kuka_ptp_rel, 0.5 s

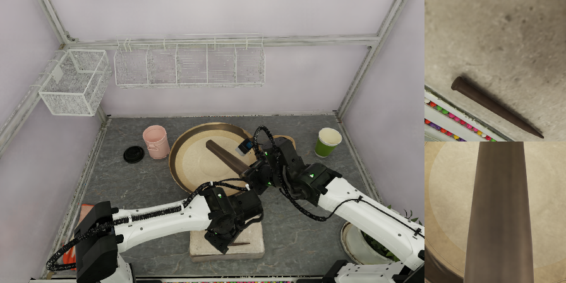R joints 39 74 64 -33 -4 -4, 286 -56 229, 51 51 -69, 71 -70 0, 31. L joints -68 94 75 -63 0 -116, 125 4 128, 4 -12 -99, 75 -66 11, 49. Camera -115 37 877, 63 1 -78, -1 -100 -2

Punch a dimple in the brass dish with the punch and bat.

R: GRIP(0.0)
L: PTP_REL {A1 0.11, A2 3.25, A3 0.83, A4 0.14, A5 0.10, A6 0.10}
L: GRIP(50.5)
